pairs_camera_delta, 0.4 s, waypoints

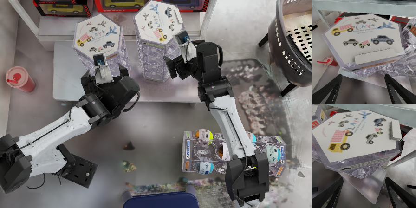R 72 -168 1150, -46 -53 72, 84 -53 14, 95. L -161 -106 1126, -19 -67 72, 98 -21 7, 95. Camera 1544, 0 -23 -97

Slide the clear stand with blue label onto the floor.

R: position x=-4 y=-24 z=+11 rotation rx=+1.3 ry=-0.3 rz=+0.1 | L: position x=+17 y=-20 z=+22 rotation rx=-0.5 ry=+0.7 rz=+2.2
